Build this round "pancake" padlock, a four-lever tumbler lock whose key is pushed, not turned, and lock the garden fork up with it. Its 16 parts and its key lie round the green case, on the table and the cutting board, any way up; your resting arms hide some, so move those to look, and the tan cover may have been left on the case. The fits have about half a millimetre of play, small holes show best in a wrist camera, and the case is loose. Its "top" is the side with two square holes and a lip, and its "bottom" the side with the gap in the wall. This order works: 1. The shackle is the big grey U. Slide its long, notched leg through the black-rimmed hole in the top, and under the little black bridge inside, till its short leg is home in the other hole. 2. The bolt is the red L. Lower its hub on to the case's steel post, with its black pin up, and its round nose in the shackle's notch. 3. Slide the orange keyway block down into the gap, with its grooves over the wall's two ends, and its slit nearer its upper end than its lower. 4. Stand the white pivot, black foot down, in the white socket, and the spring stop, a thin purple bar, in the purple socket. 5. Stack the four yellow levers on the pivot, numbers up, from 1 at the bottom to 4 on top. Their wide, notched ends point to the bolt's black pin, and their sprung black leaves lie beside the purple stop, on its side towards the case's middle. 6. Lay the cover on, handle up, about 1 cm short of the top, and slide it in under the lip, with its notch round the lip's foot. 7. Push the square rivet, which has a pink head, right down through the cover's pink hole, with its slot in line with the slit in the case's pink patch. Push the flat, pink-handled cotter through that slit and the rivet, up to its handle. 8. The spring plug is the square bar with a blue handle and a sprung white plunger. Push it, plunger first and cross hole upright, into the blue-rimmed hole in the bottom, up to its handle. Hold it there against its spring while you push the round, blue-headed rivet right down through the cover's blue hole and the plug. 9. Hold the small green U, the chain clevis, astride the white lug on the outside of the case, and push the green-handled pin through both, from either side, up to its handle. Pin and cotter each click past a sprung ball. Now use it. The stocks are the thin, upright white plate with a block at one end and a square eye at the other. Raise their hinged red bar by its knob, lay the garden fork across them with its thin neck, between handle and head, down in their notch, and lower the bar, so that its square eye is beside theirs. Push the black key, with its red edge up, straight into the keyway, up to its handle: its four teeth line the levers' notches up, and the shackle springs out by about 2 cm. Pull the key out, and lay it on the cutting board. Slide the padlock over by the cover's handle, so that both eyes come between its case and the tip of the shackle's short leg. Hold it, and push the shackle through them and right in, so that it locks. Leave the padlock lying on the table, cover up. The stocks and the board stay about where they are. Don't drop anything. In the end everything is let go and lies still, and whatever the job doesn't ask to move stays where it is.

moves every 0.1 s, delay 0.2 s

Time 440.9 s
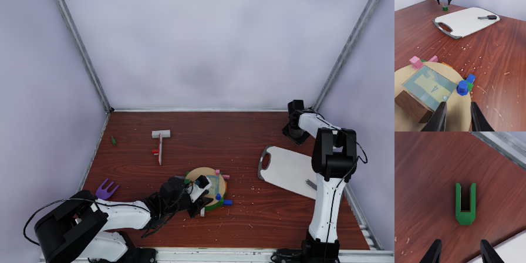C550 R614707413536589526559500419043 L508696335580546537544497410031

R511504501498503494500
R509503501499502495500
R506503499499502497500
R504501499
R502501499
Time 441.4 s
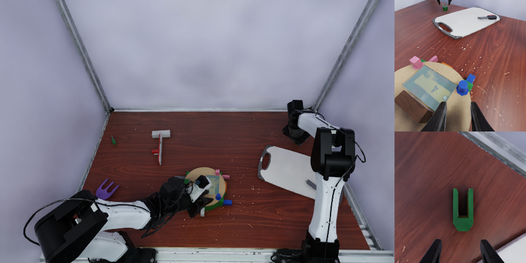C550 R616707413541588525557497418043 L508696335580546537544497410031

hold
hold
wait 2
R503506504499499500500
R507511507498499499500
R507511508
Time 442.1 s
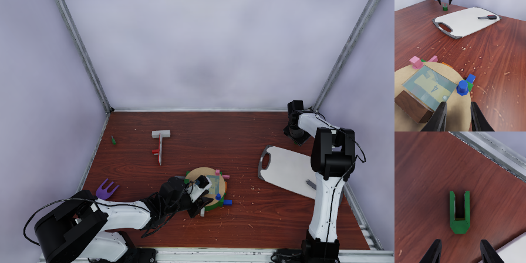C550 R617708413542587524556496417043 L508696335580546537544497410031

R507510506
R506507506498498498500
R505504507
R504503506
R504504503
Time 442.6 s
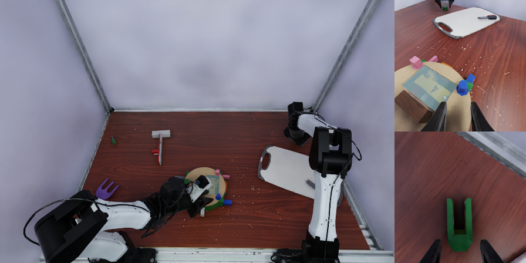C550 R620713415543588522555494417043 L508696335580546537544497410031

R504504504
R505505505
R505506506
R504503506
R502501505
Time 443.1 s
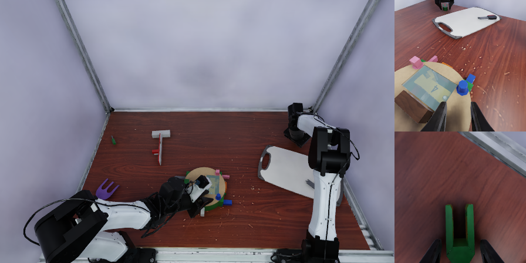C550 R621715415543588521555493417043 L508696335580546537544497410031

R501501503
R500501503
R500501503
R500501503
R500501502
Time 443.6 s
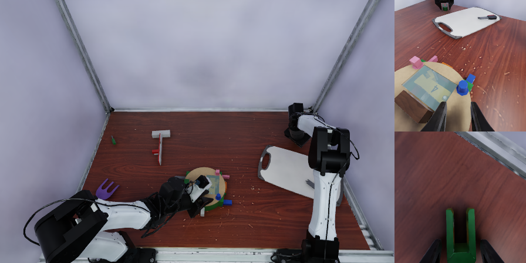C550 R622715416543588522555493417043 L508696335580546537544497410031

hold
hold
hold
hold
R500501499500500500460
